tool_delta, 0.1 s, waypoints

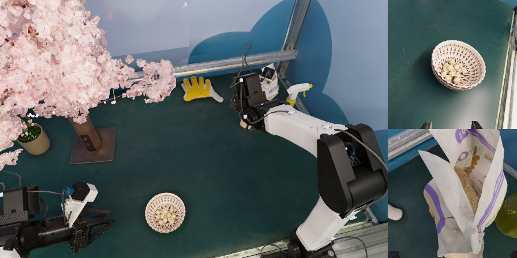R 203 650 604, 28 58 77, 91 10 -41, 92. L -209 668 231, 78 49 39, 58 -32 -75, 34. Camera 807, 0 80 60, 100 -1 0

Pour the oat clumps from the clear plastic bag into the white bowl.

R498495503500531496501 L500500500500500500501
